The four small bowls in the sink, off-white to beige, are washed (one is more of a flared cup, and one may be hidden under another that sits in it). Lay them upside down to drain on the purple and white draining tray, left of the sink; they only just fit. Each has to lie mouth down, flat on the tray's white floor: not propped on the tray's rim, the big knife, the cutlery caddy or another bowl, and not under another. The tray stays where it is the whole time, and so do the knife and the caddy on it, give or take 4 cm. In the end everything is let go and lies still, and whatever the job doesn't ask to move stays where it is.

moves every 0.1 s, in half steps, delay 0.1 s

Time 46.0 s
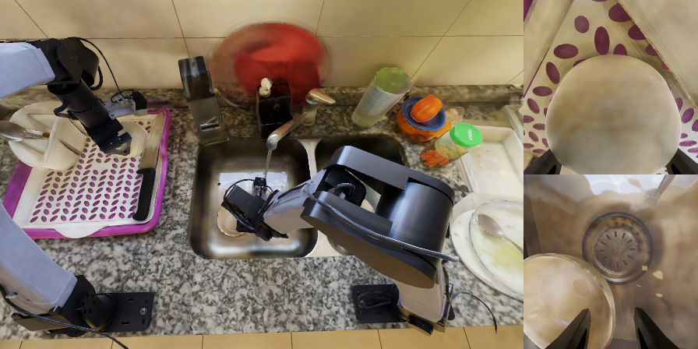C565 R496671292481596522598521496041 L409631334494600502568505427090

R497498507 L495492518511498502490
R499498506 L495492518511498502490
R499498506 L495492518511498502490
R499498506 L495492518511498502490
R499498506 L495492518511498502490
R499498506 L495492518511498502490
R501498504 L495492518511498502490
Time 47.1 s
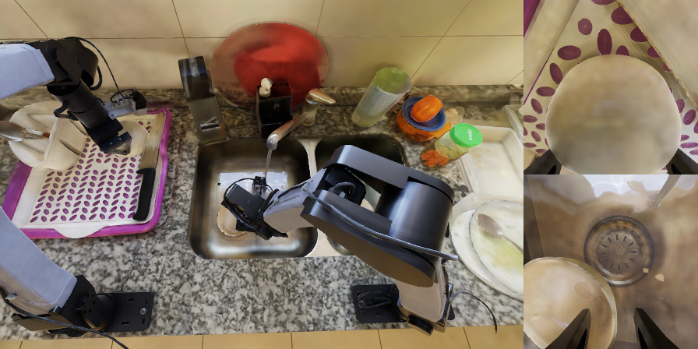C565 R496671292480595523598521495041 L409631335494600503568506427090

L497494514508498502490
L496494512508498502490
L496494512508498502490
L497494514508498502490
L494494513507498503490
L496494512507498503490
L497494514507498503490
L496494515507498503490
L494494513507498503490
L496494515507498503490
L496494515508498502490
L494494513507498503490
R499500498501500502460 L495490518503498501490
R499500498501500502460 L493486522498498501490
R502500499500500500483 L492482527494498499490
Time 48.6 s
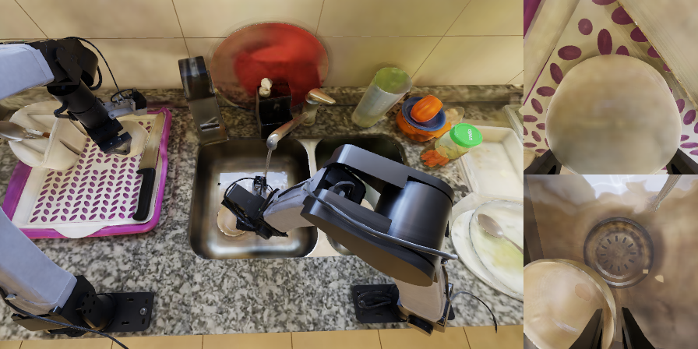C565 R496671293480595523597522495011 L409631335494600504568507427090

L493486519493498500490
L496492501490498499490
L496496486490498499490
L497496488492498498490
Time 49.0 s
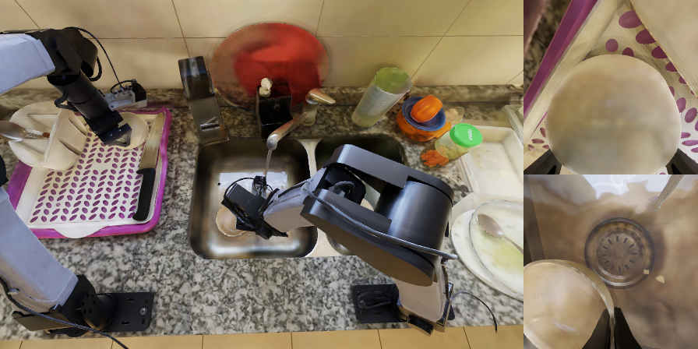C565 R496671293480595523597522495004 L408629340494600505568508427090

L496494493494498499490
L496494493
L496494493
L497494495
L497494495
L494494494
L494494494
L497494495
L497494495
L497494495
L494494494
L494494494
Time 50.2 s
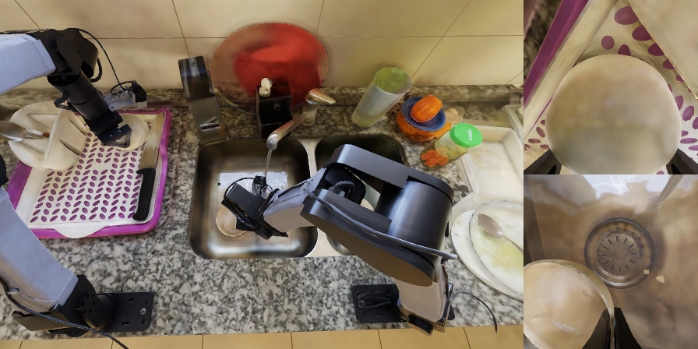C565 R496671293480595523597522495004 L408629339494600504568507427090

L497496495
L498498497
L498498497
L496498498
L496498498
L496496498
L496496498
L499496498
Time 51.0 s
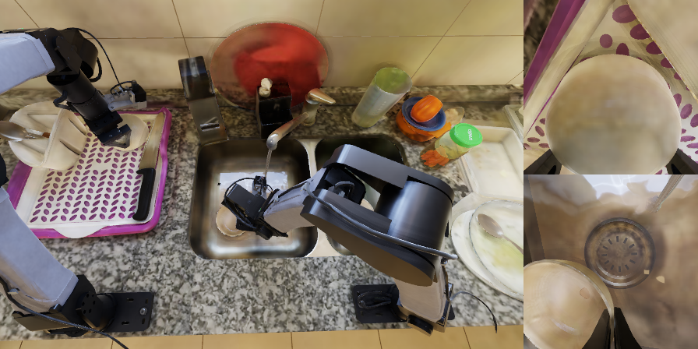C565 R496671293480595523597522495004 L408629339494600503568506427090

hold
L497498499
R498492501 L495508496
R498484501 L494518492
R497466499499500503497 L494518492
R497446499499498506497 L496516493
R493422497499498517497 L494510499500498500514
R482402502501500531497 L494508502
R476392499503500544497 L492506498
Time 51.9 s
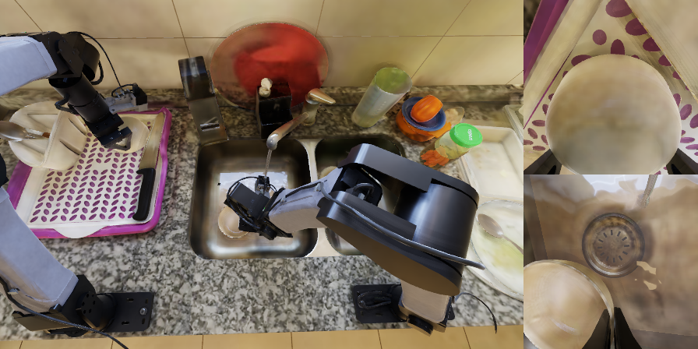C565 R498666291479595522597523495004 L408630338494600502568505427090

R466390496502498554497 L491506497
R457386493502498561497 L487494492
R445380493502498568497 L485482488
R441374494504500572497 L487460487501500497500
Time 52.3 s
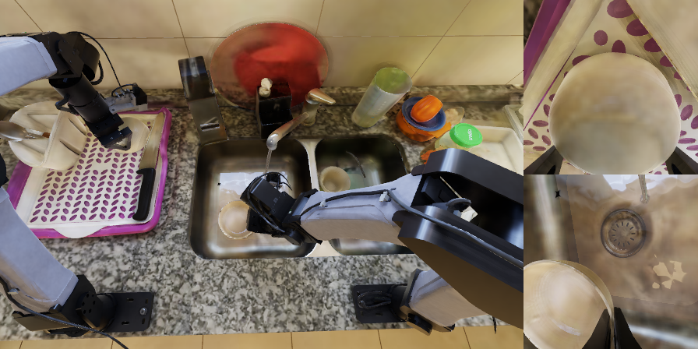C565 R500654288462590520592539495004 L408630338494600502568506427091

R440368492504500574497 L493436486501502494500
R441366491502500575497 L508414480510504486500
R442360493503500577497 L527398480519508475500
R445354496503498577497 L553396465526510463500
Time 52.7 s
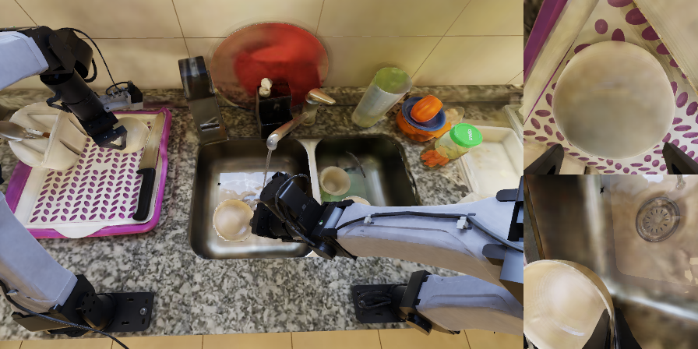C565 R498641283440578519578562494004 L407626337496600503568505427091

R447348497503498577497 L573412451525512455500
R450348500503496577497 L587436442523514451500
R455352501504496574497 L591448452523514451500
R461366502504496564497 L579454467522512457500
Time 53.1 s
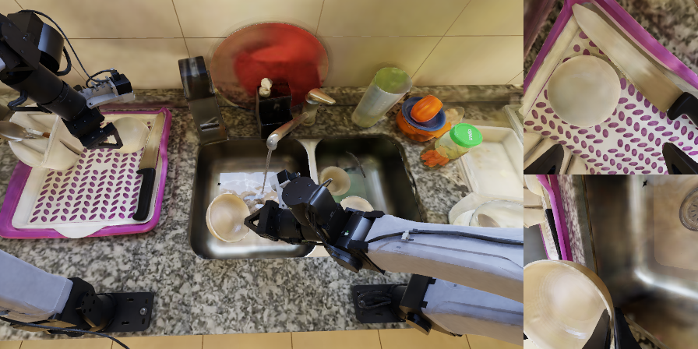C565 R495628281422559519559581492004 L416614329513598513565501424091

R464362504506494563497 L580452476526512459500
R467354505509494564497 L585450477529512457500
R472360504509494561497 L584452475526510459500
R476354504508492562497 L589446475527512458500
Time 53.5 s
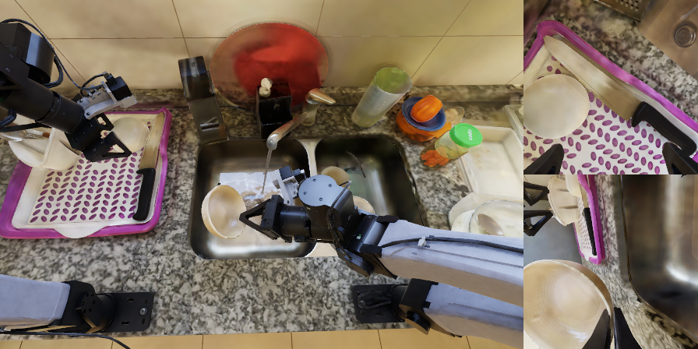C565 R493618281411542518541591490004 L426610321530594518562496422091

R479348504509492564497 L592444475528510455500
R483352504509492561497 L584450475526508456500
R487344502510490563497 L586446474526510456500
R489338502512490564497 L589442475527510453500
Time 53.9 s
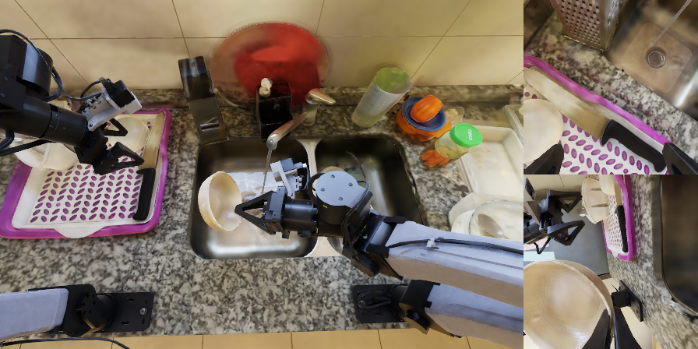C565 R491606282405525517523597488004 L437606315545586525558493419091

R494346502511490560497 L581444477526510456500
R497342499512490562497 L580440473527510453490
R501338497512490562497 L581434470528512452490
R501352497515490555497 L572440474524512457495
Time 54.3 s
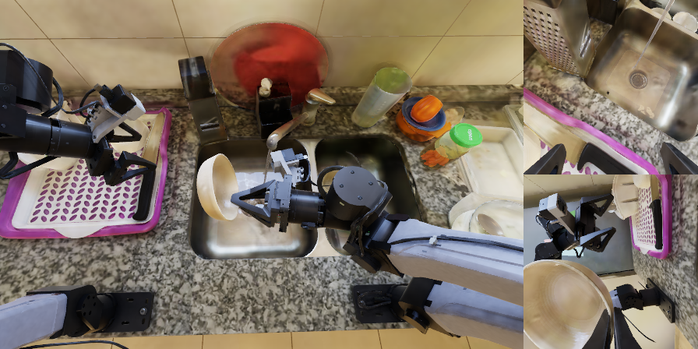C565 R490594283402507516504599487004 L447602310560575530554491416084

R502366496515490548497 L572432471525514455500
R502378496514492543497 L572428467526516452500
R501390497515494538497 L563436468523514458500
R501404497517494532497 L563426461525518455500
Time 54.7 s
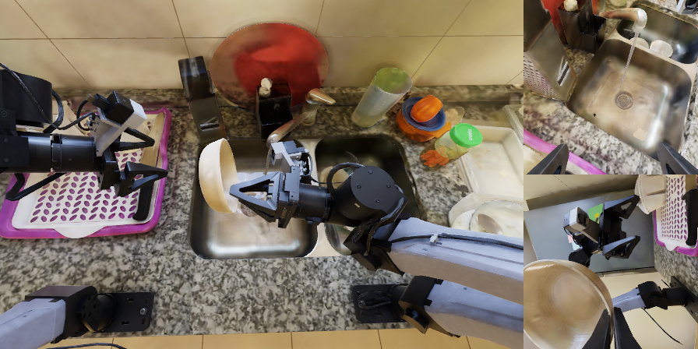C565 R491585283401493515491599486004 L456596304572561532548489413082

R499416498516496528497 L562420456527520453500
R499424498515496523497 L553430460523518458500
R497428499514496522497 L552424456524520457508
R497430499514496522497 L553420450525522455508
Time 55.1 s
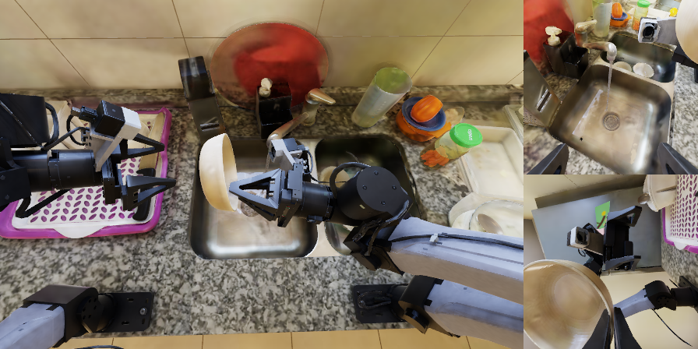C565 R491582283402490514488598486004 L463590298583545533542489410083

R497430499514496522497 L546430453521522460505
R499432498516496521497 L544426454524524460500
R499432498516496521497 L542428458523524463500
R497432499516496521497 L539434455522524464500
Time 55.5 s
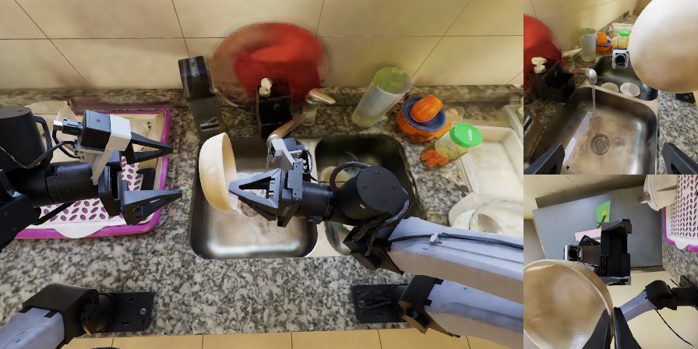C565 R491582283402489514487598486004 L469584291591529529533489406090

R498432501516498521497 L529440464520520472500
R498432501516498521497 L524442472521518474500
R498434501516498521497 L526448473521518477500
R498434501516498521497 L526454471521518477500
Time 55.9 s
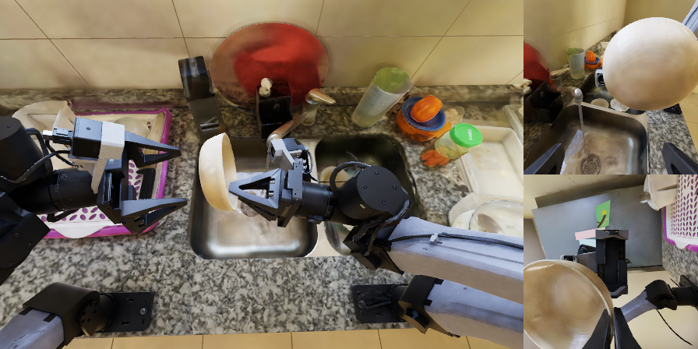C565 R491582283402489514487598486004 L474580287596517524526490404090

R498434501516498521497 L522454471520516480500
R498434501516498521497 L517454475521516481500
R498434501516498521497 L513458477519514485500
R500440500515498519497 L514462478519514485500
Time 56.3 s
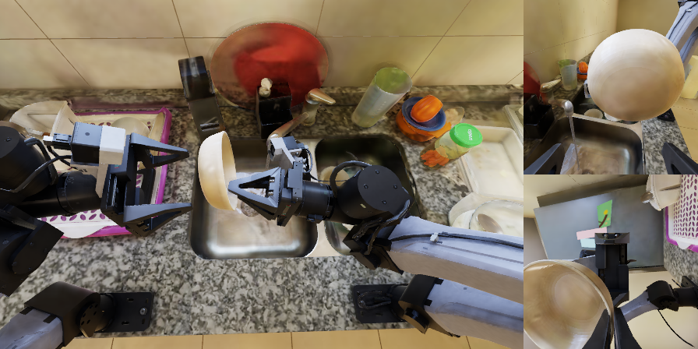C565 R490580283402487513485598488004 L477577285598509520521492403090

R501458497510498515497 L517468479516514484500
R502476496506498508497 L516474480514514486500
R501490497 L511476483514510488500
R501494497 L504476485513508491500
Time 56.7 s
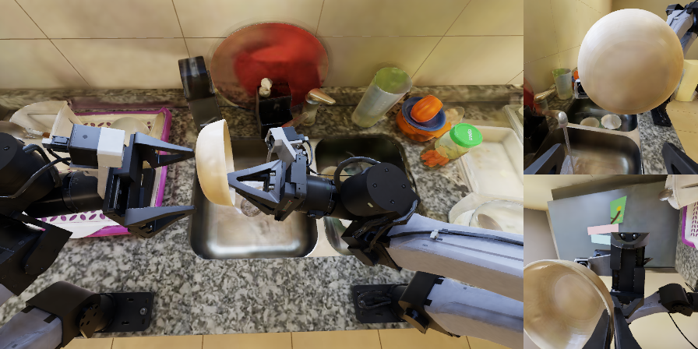C565 R490574283403480512479598492004 L479575284599504516516493402090

R500494500 L503476486513506494500
R500496500 L501482487511506495500
R500496500 L501484487509506496500
R500496500 L501484487509506496500
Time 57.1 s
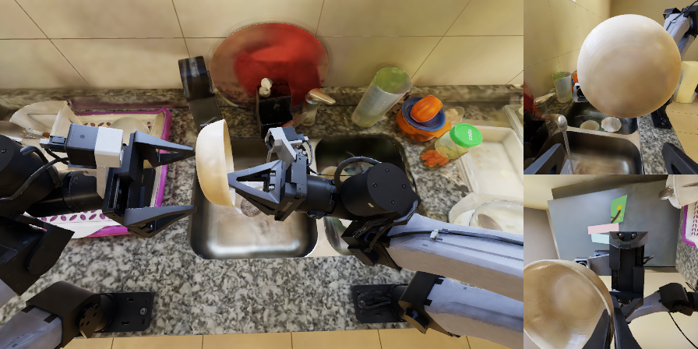C565 R490574283403480511479597492004 L480574284599502516516494401090

L501484487509506496500
L501484487509506496500
L501484487509506496500
L501486487509506496500
L501486487509506496500
L501488487508506497500
L499490488508504497500
L501490490508504497500
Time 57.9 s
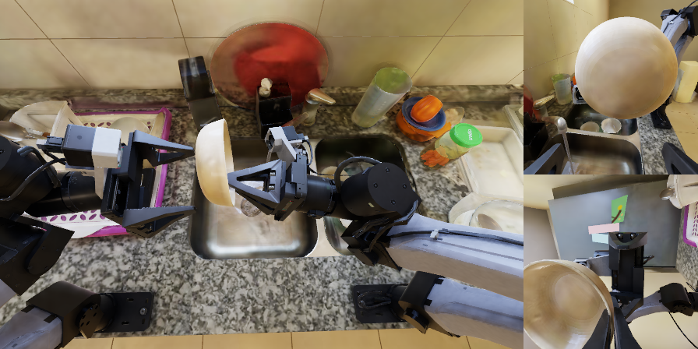C565 R490574283403480511479597492004 L480574284599501515515496401090

L501490490508504497500
L501490490506504498500
L501492490506504498500
L501492490506504498500
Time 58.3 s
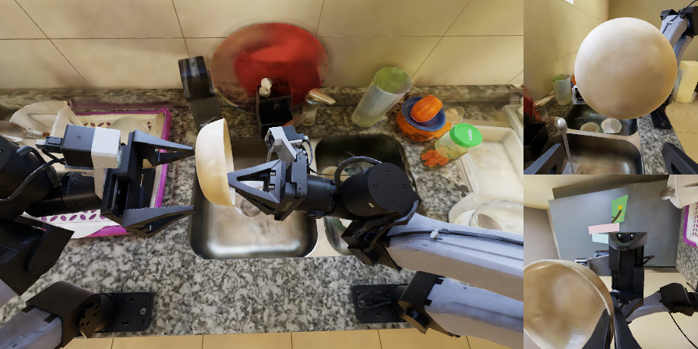C565 R490574283403480511479597492004 L480573283599501515515496401090

L501492490506504498500
L501492490506504498500
L501492490506504498500
L501492490506504498500
L500492493505502497500
L499494496
L501496497
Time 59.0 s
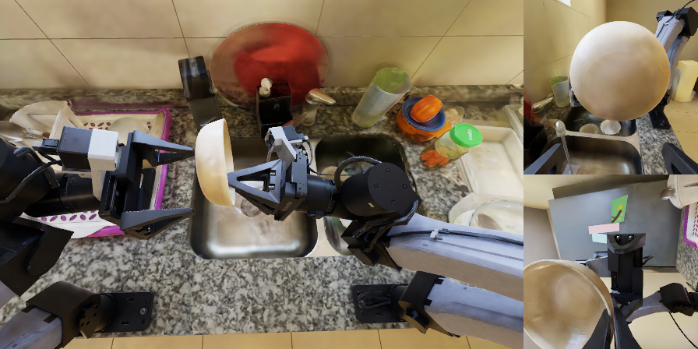C565 R490574283403480511479597492004 L480573283599500513513498401090

hold
hold
hold
hold
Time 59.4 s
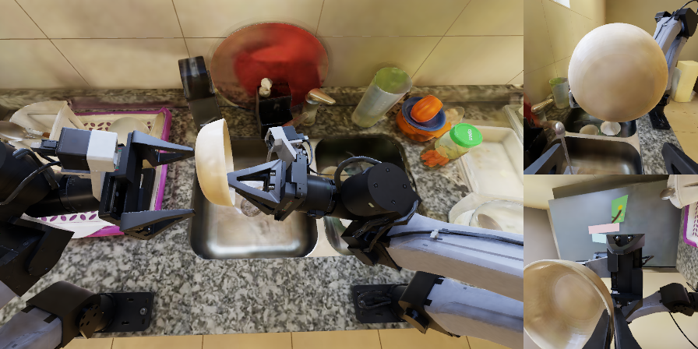C565 R490574283403480511479597492004 L480572282599500513513498401090

L509496499
L521494498502502499500
L533488502501504497500
L538484511
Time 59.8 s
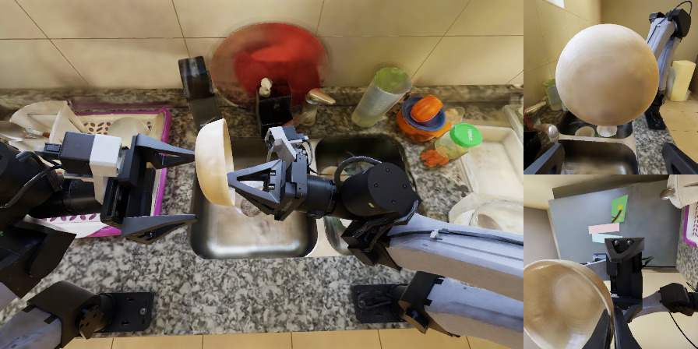C565 R490574283403480511479597492004 L482572280600499509509499400090

L537480519
L530472523503492498500
L522462526507490496500
L519462526505490497500
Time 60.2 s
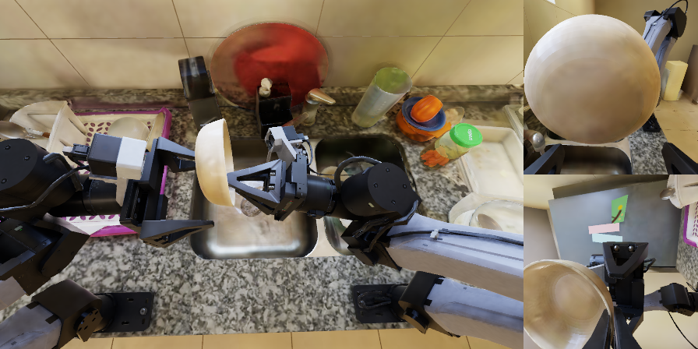C565 R490574283403480511479597492004 L488572279600500505505496400090

L513458523503490498500
L507452522503492498500
R500504500 L503446519502492499500
R498510501 L501444516502494499500
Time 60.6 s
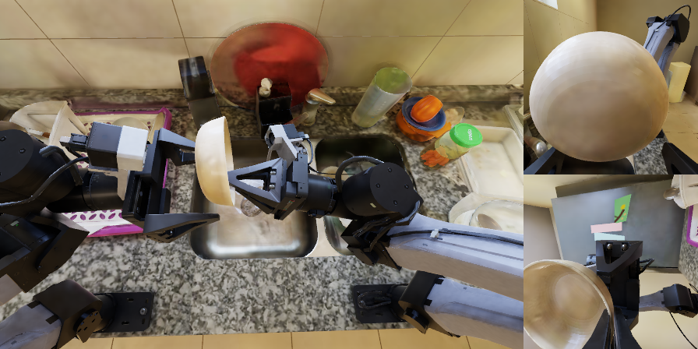C565 R490572283403478511477597494004 L489569280600499507507497400090

R498512501 L500454514503494498500
R498514501495500496497 L499454510506496498500
R498516501494500494497 L498454508506496498500
R498516501494500494497 L497450507506496498500
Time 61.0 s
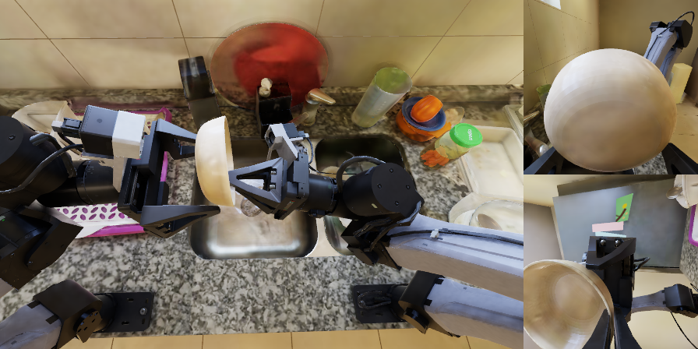C565 R490571283403477511476597495004 L490565281600500508508495400090

R498516501494500494497 L497452507508496497500
R498518501496500493497 L497450507509496496500
R498518501496500493497 L496446505511496495500
R498520501497500492497 L496440505513496494500
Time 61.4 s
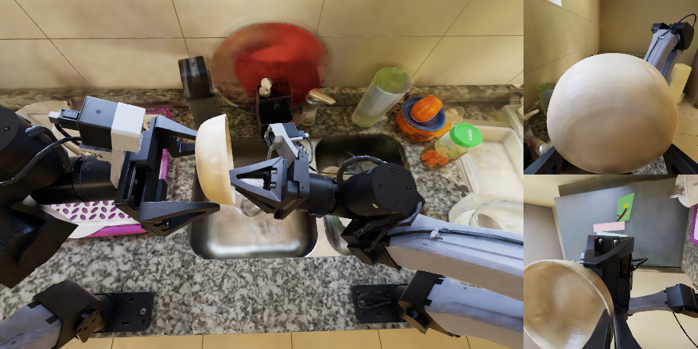C565 R490571283403476511475597494004 L490564282600501508508493401090

R498522501497500492497 L496442505513496494500
R498524501496500491497 L496446505513496494500
R498528501496500491497 L496450505514496493481
R498528501496500491497 L496450505514496493481
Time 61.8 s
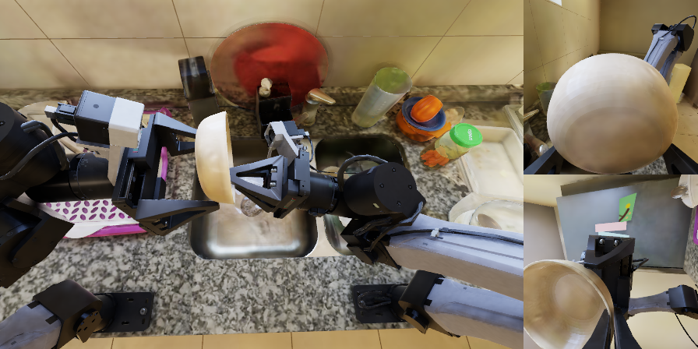C565 R490570283404475511474596494004 L490563282600502508508492401090

R498528501496500491497 L496450505514496493483
R497530502495500489497 L496450505514496493484
R496530501495500489497 L496450505514496493485
R496532501493500490497 L496450505514496493486
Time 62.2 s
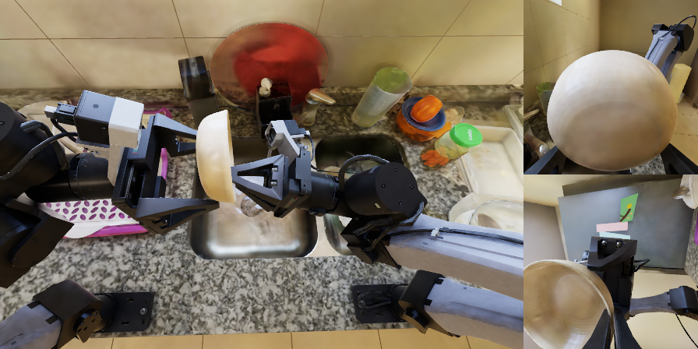C565 R491569283404474511474596495004 L490563282600502508508492401086

R496534501492500488497 L496450505514496493490
R496536501492500488497 L496454505514496493490
R496544501492500484497 L497460502513496494490
R494552499491498482497 L498468501511498495490
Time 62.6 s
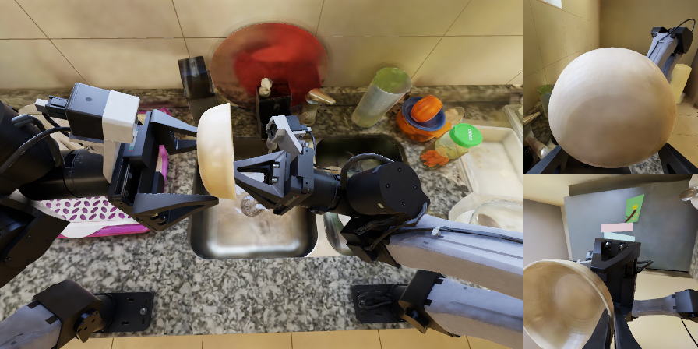C565 R491566284405471511470595497004 L490561282600501508508493401083

R494556499489498481497 L498472501511498495490
R493558497489498481497 L498472501511498495490
R493558497489498481497 L497474499511498495490
R493558497488498479497 L498474501511498495490
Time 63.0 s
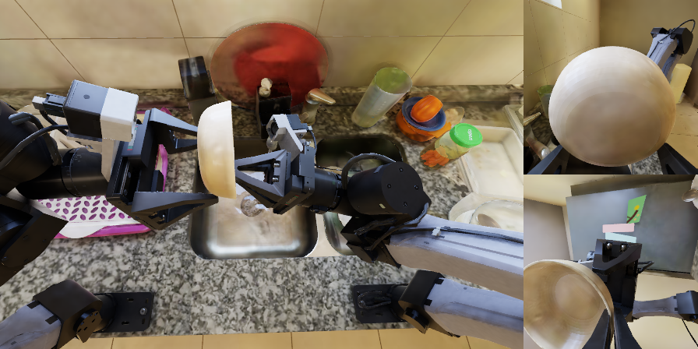C565 R491566284405470512470595498004 L490560282600502508508493401081

R494558499488498479497 L498474501512498492490
R493560500488498479497 L498474501512498492490
R493560500488498479497 L497474502511498495490
R492560498488496479497 L497474502511498495490
R492560498488496479497 L498474501510498493490
R492560498488496479497 L497474499510498493490
R491560497488496479497 L497474499510498493490
R491560497488496479497 L498474501511498495490
R492558496489496481497 L498474501510498493490
R493556497489496481497 L498474501510498493490
R493556497489496481497 L498488501505498497514
R492558496489496481497 L500500500500500500511
R492556496489496481497 L500500500500500500508
R494550499490498485497 L501504502
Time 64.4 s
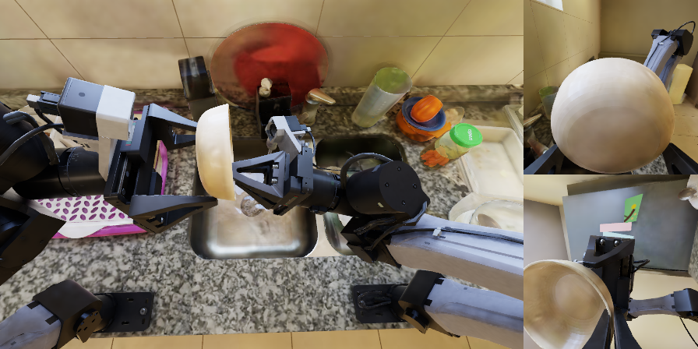C565 R491567284405472511472596497004 L490560282600501509509494401091

R496550501490500485497 L494512502
R494550499490500485497 L487518502500500500500
R494550499490500485497 L473534499502500499500
R497548502490500485497 L462546497503500498500
R498542501492500488497 L468556495
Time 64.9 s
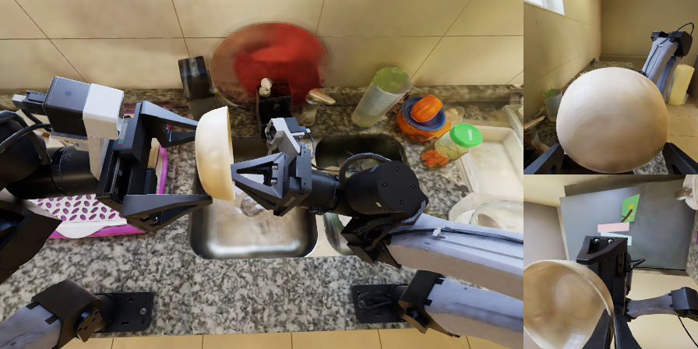C565 R491569284404475511474596495004 L487559282599499510510498401091

R498528501497500492497 L476564492494504502500
R499522498498500494497 L481562493492504503500
R500520500 L479564494491504504500
R500518500 L482558495489504505500
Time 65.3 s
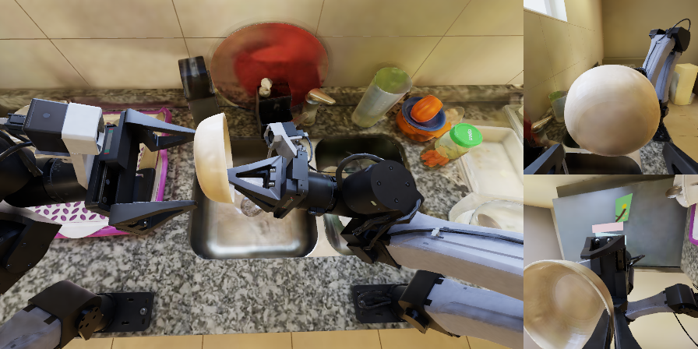C565 R490571283403477511477597493004 L483562282599496511511502401091

R502516499 L485558496489504505500
R502516499 L489554495486504504500
R500516500 L489556495486502504500
R502516499 L488556496486502504500
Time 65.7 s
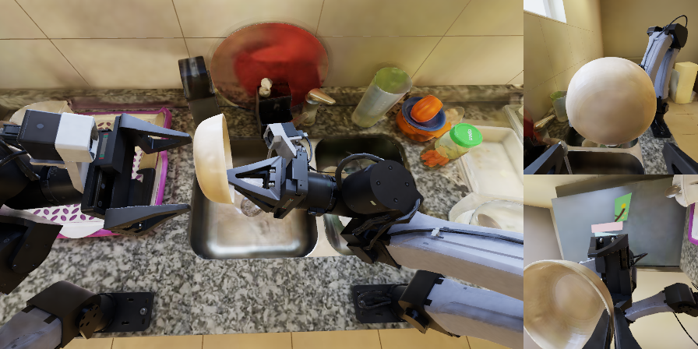C565 R490571283403478510477597492004 L481563281599496510510504401091

R502516499 L486558497486502504500
R501516502 L487556499483502504500
R501516502 L492552498483502504500
R502516499 L497550499482502505500
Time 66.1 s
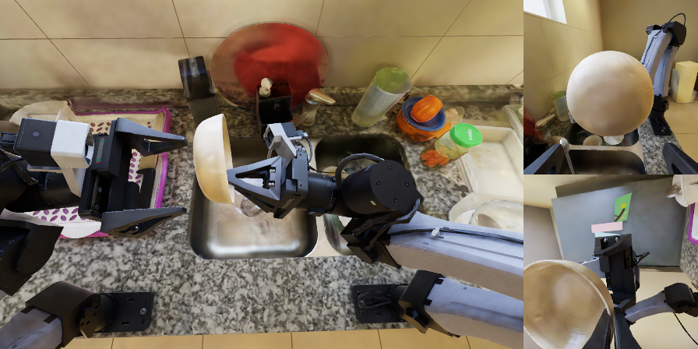C565 R490571283403478510477597492004 L479565281599495510511506401091

R502514499 L497548499482502505500
R500516500 L498550501482502505500
R501516502 L498550501482502505500
R503514501 L498550501480500506500
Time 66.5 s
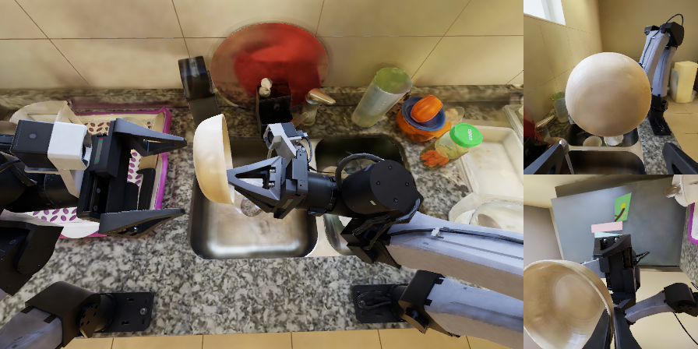C565 R490571283403478510477597492004 L479564281599494509510507401091

R503514501 L498552504480500506500
R502514499 L498552504478500507500
R502514499 L498552504478500507500
R500514500 L498552504478500507500
R503514501 L498552504478500507500
R503514501 L498552504478500507500
R501514502 L499548503480500506500
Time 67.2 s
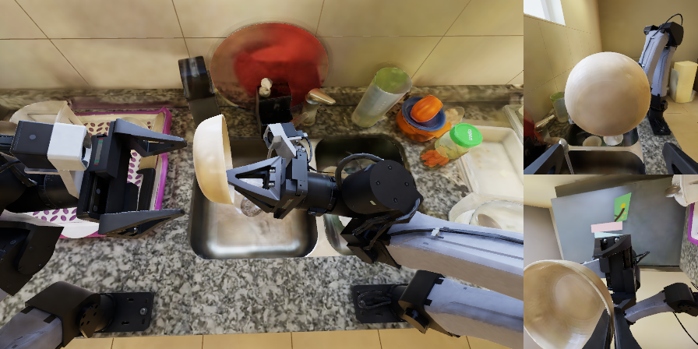C565 R490572283403478510477597492004 L479565281599495509510506401091

R502514499 L499536503486500504500
R502514499 L499520503492500503500
R501514502 L501514502
R503514501 L501512502
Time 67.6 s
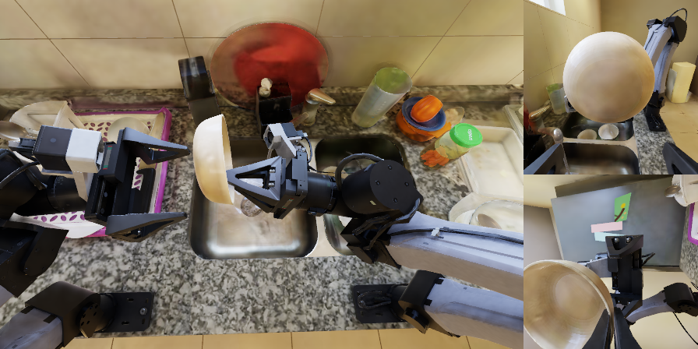C565 R490572283403478510477597492004 L479569281599497510510500400091

R503514501 L501512502
R503514501 L501512502
R502514499 L501510502
R500514500 L501512502
R501512502 L501512502
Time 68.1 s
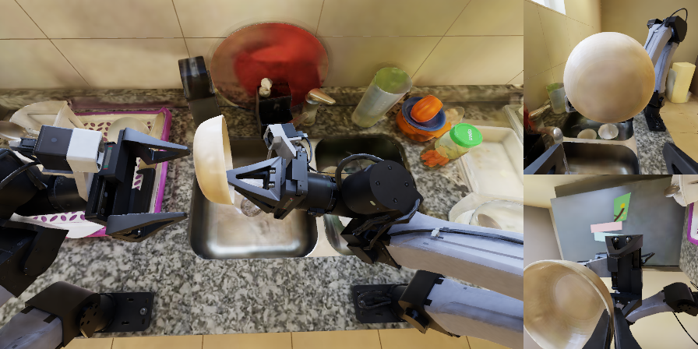C565 R490572283403478510477597492004 L479569281599497510510500400091

R501510502 L501512502
R501510502 L501510502
R501510502 L501510502
R501510502 L501510502
R501510502 L501508502
R500504500 L513508506
R500498500500500500497 L526506507497498499500
L540502509
R500496500 L549494513501494497500
